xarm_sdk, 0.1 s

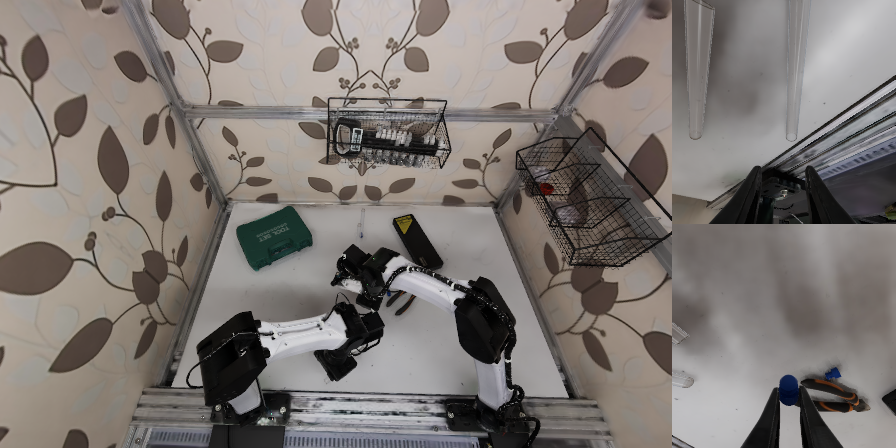R 285 -16 77, 12 -2 -99, 92 -38 12, 14. L 92 101 73, -14 18 -97, -78 -62 0, 36. Camera -98 69 918, 63 3 -78, 2 -100 -1
right.set_servo_cartesian([284.7, -16.0, 76.6, 173.2, -1.7, 68.0])
right.set_gripper_position(125)
left.set_servo_cartesian([91.9, 101.1, 73.2, -179.7, 12.9, -51.6])
left.set_gripper_position(330)

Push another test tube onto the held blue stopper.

right.set_servo_cartesian([306.4, -12.8, 88.7, 172.2, -12.7, 62.6])
right.set_gripper_position(0)
left.set_servo_cartesian([99.0, 81.1, 63.1, -180.4, 12.0, -51.2])
left.set_gripper_position(328)
